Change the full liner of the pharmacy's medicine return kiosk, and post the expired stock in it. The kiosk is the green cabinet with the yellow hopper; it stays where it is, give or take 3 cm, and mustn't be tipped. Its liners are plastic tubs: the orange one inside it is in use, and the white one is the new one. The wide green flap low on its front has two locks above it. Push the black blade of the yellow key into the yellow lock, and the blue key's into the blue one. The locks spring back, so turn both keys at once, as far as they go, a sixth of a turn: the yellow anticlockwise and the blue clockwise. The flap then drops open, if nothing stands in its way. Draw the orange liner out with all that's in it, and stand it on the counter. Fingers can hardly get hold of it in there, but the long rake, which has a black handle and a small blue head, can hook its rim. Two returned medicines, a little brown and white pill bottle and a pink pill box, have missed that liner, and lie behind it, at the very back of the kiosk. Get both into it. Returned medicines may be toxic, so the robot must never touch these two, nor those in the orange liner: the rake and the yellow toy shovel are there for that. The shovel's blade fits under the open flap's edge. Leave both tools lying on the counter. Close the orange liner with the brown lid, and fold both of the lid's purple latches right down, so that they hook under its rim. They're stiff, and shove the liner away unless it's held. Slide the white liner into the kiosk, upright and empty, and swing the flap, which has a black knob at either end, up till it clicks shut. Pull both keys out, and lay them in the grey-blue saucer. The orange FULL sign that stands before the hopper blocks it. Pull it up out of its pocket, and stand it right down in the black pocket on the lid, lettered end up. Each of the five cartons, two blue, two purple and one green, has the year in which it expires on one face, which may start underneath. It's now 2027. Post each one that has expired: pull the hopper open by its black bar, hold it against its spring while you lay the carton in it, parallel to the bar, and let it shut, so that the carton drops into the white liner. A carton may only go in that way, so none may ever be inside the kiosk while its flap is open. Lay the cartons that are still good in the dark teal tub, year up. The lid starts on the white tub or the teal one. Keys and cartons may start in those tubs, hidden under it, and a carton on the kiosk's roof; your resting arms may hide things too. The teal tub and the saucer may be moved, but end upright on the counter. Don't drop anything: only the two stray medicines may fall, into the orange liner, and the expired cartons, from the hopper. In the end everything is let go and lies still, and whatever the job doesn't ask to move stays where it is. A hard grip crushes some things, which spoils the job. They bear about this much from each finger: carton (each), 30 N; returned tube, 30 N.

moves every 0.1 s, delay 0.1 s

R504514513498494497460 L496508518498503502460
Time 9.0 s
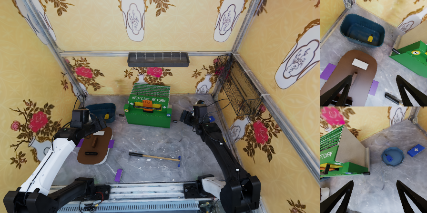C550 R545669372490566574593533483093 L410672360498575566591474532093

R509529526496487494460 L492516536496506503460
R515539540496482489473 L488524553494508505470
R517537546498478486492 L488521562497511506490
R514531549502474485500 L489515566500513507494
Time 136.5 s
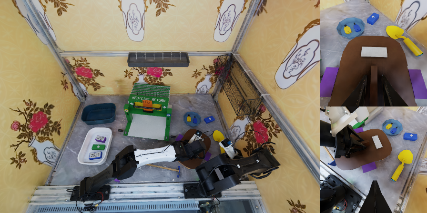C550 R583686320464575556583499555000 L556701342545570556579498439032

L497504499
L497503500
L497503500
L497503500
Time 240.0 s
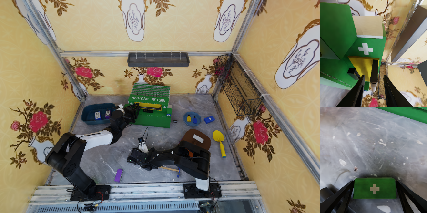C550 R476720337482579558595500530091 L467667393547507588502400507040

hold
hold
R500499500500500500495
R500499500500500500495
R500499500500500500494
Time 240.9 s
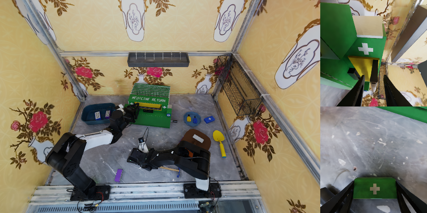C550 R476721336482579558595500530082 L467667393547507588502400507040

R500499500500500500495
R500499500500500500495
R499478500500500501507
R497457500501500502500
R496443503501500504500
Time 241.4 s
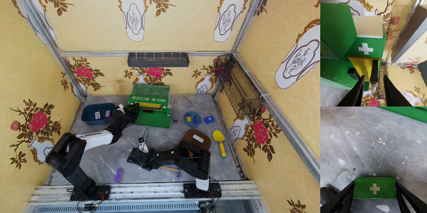C550 R477720336483580558595499530082 L467667393547507588502400507040

R494436506503500506500
R503440516503499506500
R513446525503499504500
R517444537505498506500
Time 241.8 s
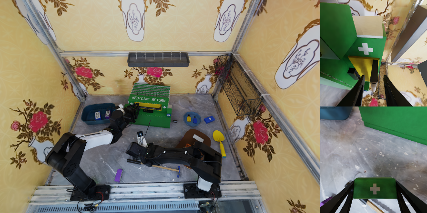C550 R475701339477576560595505529082 L467667393547507588502400507040

R513437542507495510500
R509434543508493511500
R507432543508492512500
R506434541508491511500
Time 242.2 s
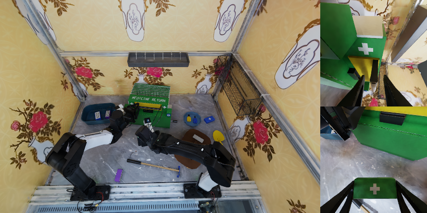C550 R482685353472571564595512528082 L467667393547507588502400507040

R508437538507490510500
R507442538506490509500
R506447540506490509500
R502446543506490509500
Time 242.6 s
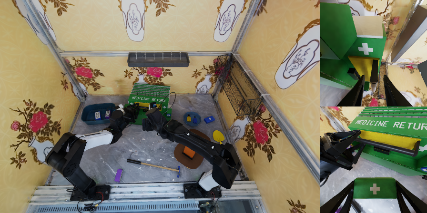C550 R487668368464564567593519532082 L467667393547507588502400507040

R500448545507491509500
R490454550506491508500
R483459552505492508500
R472471553504492506500
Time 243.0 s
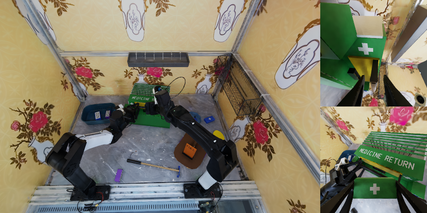C550 R489652384456556570590526536082 L467667393547507588502400507040

R467483551503493505500
R475494532502494503500
R486498515501495502500
R496496503501497501500
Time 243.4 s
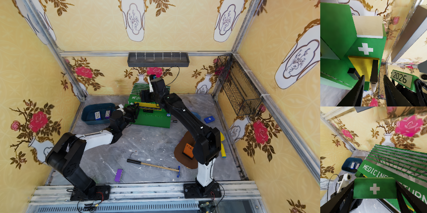C550 R481648399451553569587529540082 L467667393547507588502400507040

R498490503503497502500
R498489503503498502500
R498489504503498502500
R499489504503498502500
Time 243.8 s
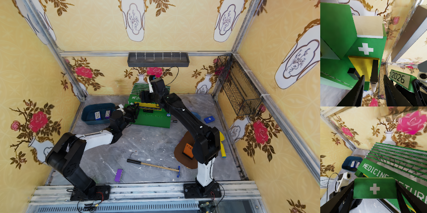C550 R480648399450553568586530541082 L467667393547508588502400507040

R498492503503499501500
R499498502
R498500501
R498500501
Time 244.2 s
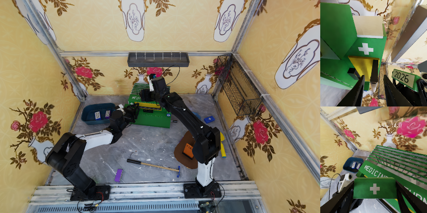C550 R480646399448551569586530542082 L467667393547508588502400507040

R498501501
R499502500
R499502500
R499503500
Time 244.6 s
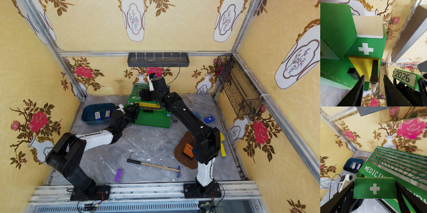C550 R480645400448550569585530542082 L467667393547508588502400507040

R500503500
R500503500
R500503500
R499503500 L500500500500500500495
R500503500 L500500500500500500495
R500503500 L500500500500500500494
L500500500500500500494
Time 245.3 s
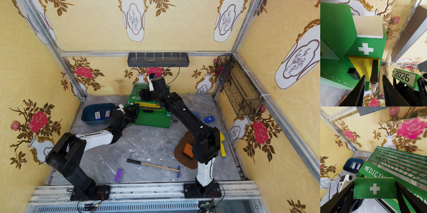C550 R480646400448550569586530542082 L467667393547508588502400507035

L500500500500500500494
L500500500500500500494
L500500500500500500494
L500500500500500500494
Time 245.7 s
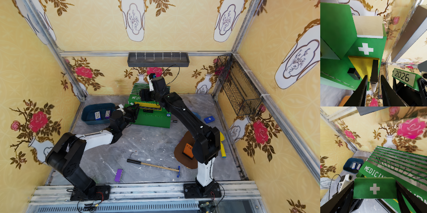C550 R480646400448551569586530542082 L467667393547508588502400507028

L500500500500500500494
L500500500500500500494
L500500500500500500494
L500500500500500500494
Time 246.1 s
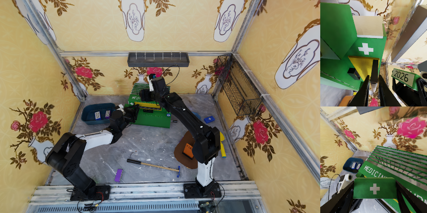C550 R480646400448551569586530542082 L467667393547508588502400507019

L500500500500500500494
L500500500500500500494
L500500500500500500495
L500500500500500500495
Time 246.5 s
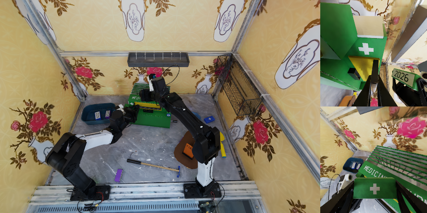C550 R480646400448551569586530542082 L467667393547508588502400507013

L500500500500500500495
L500500500500500500495
R511502487497510494500 L500502496500500500507
R521506474493520487500 L499504493
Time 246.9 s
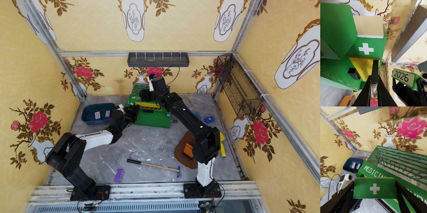C550 R480646400449551569586529542082 L467667393547508588502400507013

R527520463487527480500 L498507490
R531527455484530477500 L497510486
R537521455485531478500 L497512485
R540518457485533478500 L497512485
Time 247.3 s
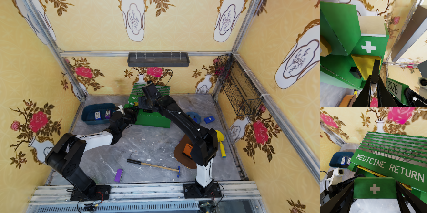C550 R482655389472567569596517523082 L467668392547508588502400507013

R535517464486532482500 L498513487
R529519470487530485500 L497513487
R524516480491523490500 L498514488
R521508489495516493500 L498514488
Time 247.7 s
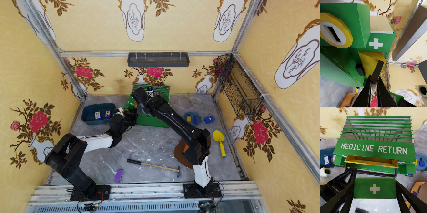C550 R486659380498577564600505497082 L466671389547508588502400508013

R518499495499510496500 L498515490
R514494498501507497500 L498515491
R511494498501505497500 L498511492
R511494498501504497500 L498509493
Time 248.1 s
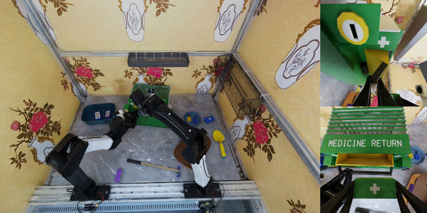C550 R488661378505579561599502489082 L466674387547508588502400508013

R510495498501504497500 L498508494
R510495499501503497500 L498508494
R508495499501503497500 L498508494
R506496499 L498508494
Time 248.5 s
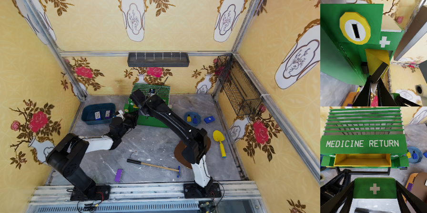C550 R490661378507579561599501487082 L466674387547508588502400508013

R503498499 L498508494
R502501500 L498508494
L498508494
L498508494
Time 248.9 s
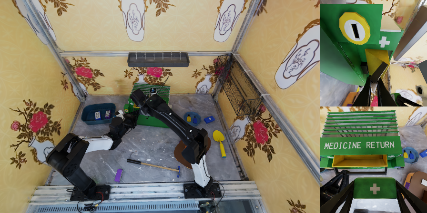C550 R491659378509578562599500485082 L466674387547508588502400508012

R498501500 L498508494
R498502501 L498508494
R499502501 L498509494
R499501500 L498508494
L498508494
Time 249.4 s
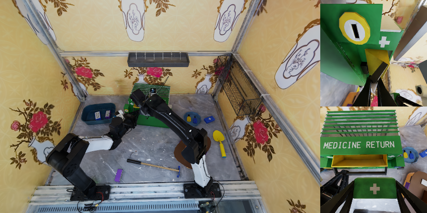C550 R491660378510578561599499485082 L466674387547508588502400508012

L498508494
L498512493
L498515493
L498517493
L498519493
R494504511500499502500 L498521493
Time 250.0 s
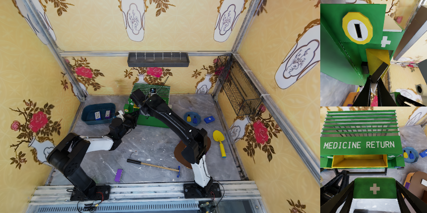C550 R491660378510578561599499485082 L466675387547506588501400506012

R489508522 L498523493
R484513526 L498525494
R482516526499499500500 L498527495497499502500
R489511515 L498529496496499502500
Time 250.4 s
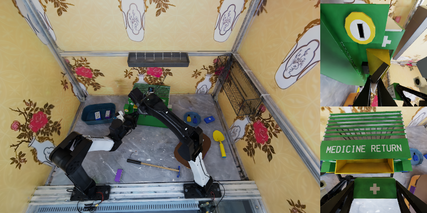C550 R488661382509578562599501485082 L466675387547504588501400504012

R495503507 L498532497495499502500
L498535498494499502500
R502497499 L499539499492500502500
R502497499 L499539498490500503500
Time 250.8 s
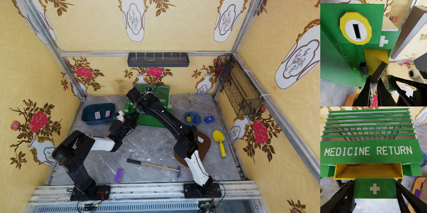C550 R485665386509578562599500485082 L466674387547498588500400498012

R502497499 L499541498489500503500
R502497499 L498542498487500504500
R502499499 L498542498487500504500
L498543498487499504500
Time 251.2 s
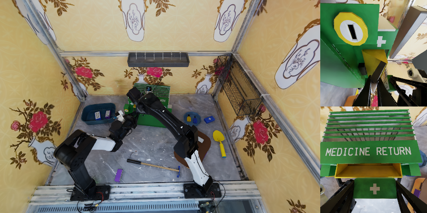C550 R485664386509578562599500486082 L466674387547496588500400495012

L499543497487500504500
L499542497487500504500
L499538498487500503500
L499535499488500503500
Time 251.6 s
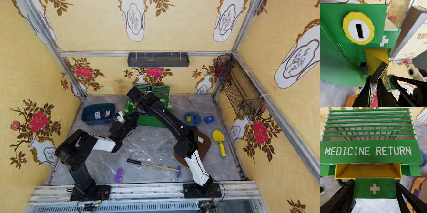C550 R485664386508579561599500486082 L466675387547496588500400495012

L499533500488500503500
L499531500489500503500
L500530500489500503500
L500529500489500503500
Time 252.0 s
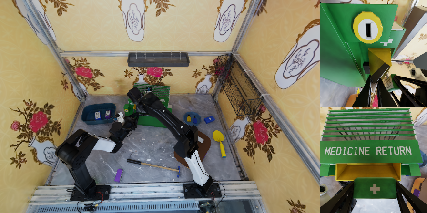C550 R485665386508579561599500486082 L466677386547498588500400498012

L500527501490500503500
R500498500 L500525501491500503500
R500498500 L501522501492500503500
R500498500 L501519501493500503500
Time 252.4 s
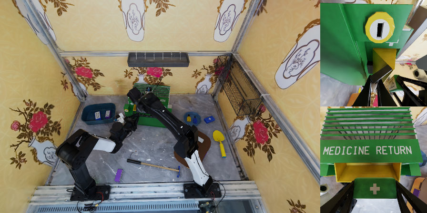C550 R485665386509579561599500486082 L466680386547501588501400501012

R500498500 L500516501494500502500
R500497500 L500512501496499502500
R500497500 L500510501497500502500
R500497500 L500506500
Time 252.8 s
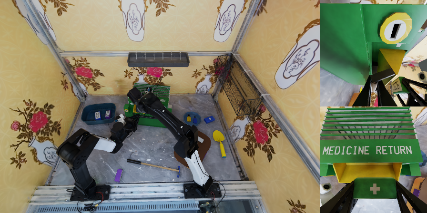C550 R485665386509579561599499486082 L466683386547505588501400505012

R500497500 L500504500
R500497500 L500502499
R500497500
R500498500
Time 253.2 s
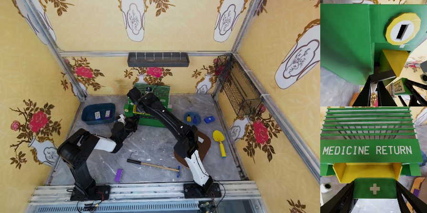C550 R485665386509579561599499486082 L466684387547507588502400507012

R502502507502500501500
R505507513504500502500
R506514514503500501500
R503517514
R497516512
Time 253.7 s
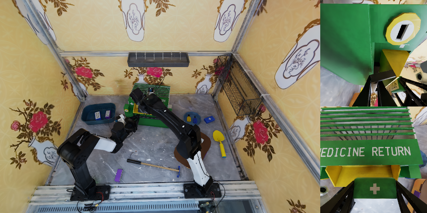C550 R488668388509578562599500485082 L466684387547507588502400507012

R495517509
R495514506500498501500
R495510506500499500500
R496505505500499500514
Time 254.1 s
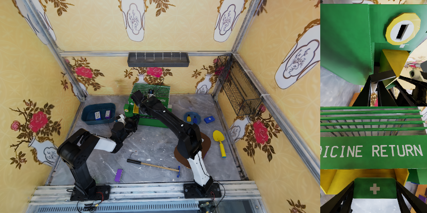C550 R488673389509578562599500486082 L466684387547507588502400507012

R497506504499499500511
R497506504499499500507
R497506504
R496506504
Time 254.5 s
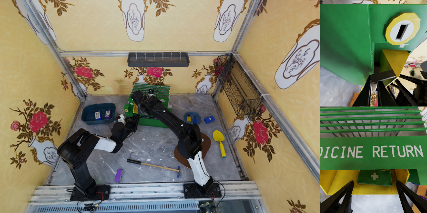C550 R488673390509578562599500486091 L466684387547507588502400507012

R496505504
R498488494501499500500
R500472483502500499500
R502471479500500498500
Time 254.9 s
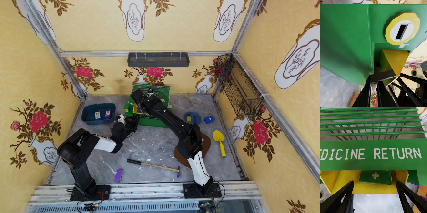C550 R487671390508577563599501486091 L466684387547507588502400507012

R504471479498500498500
R505481483
R506493487498502497500
R505504490497502497500
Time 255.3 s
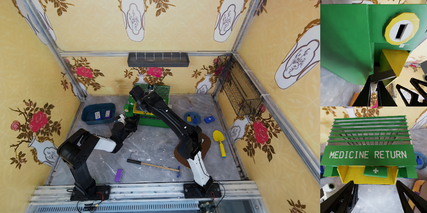C550 R487661387506577564599503488091 L466684387547507588502400506012

R504506492498502497500
R503505494499502497500
R502504494
R502504495
